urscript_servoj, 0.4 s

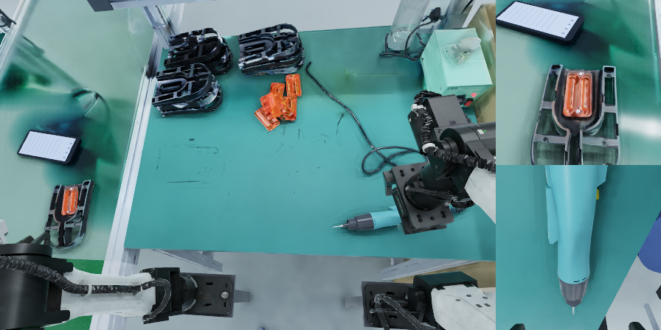R joints 9 67 48 -72 -8 86, 160 -182 106, -3 14 -99, -98 -21 0, 62. L joints 102 98 53 -44 59 88, 85 531 98, 84 19 -51, 22 -97 0, 33. Camera 0 0 702, 38 15 -91, 5 -99 -14
servoj([0.1505, 1.1730, 0.8390, -1.2505, -0.1395, 1.5083]) # right
rq_move(88) # right
servoj([1.7753, 1.7105, 0.9291, -0.7617, 1.0359, 1.5321]) # left
rq_move(166) # left

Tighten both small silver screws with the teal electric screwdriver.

servoj([0.1477, 1.1794, 0.8413, -1.2540, -0.1395, 1.5060]) # right
rq_move(86) # right
servoj([1.7744, 1.7043, 0.9313, -0.7577, 1.0478, 1.5305]) # left
rq_move(164) # left
